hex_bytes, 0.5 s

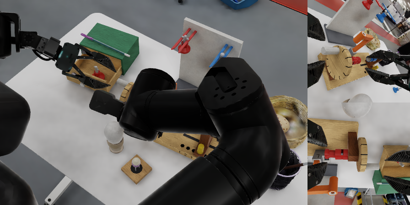R -13 836 586, 5 74 67, 36 -64 68, 33. L -128 835 697, 88 45 -17, -40 50 -77, 41. Camera 967, 0 81 59, 100 0 0

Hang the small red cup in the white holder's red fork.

7FF7FC85C805802808A3C8008008008008008008EE
